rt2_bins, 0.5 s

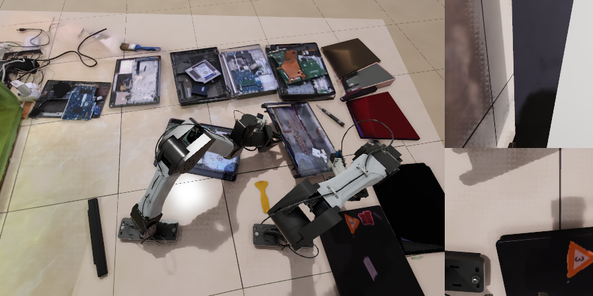R 102 -376 142, -1 1 -100, 9 -100 -1, 30. L 346 -240 86, 20 -95 -25, 5 -24 97, 2. Camera -163 -34 882, 50 2 -87, 5 -100 0

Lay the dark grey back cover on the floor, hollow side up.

0 128 128 128 128 128 128 173 128 128 119 127 127 128 255
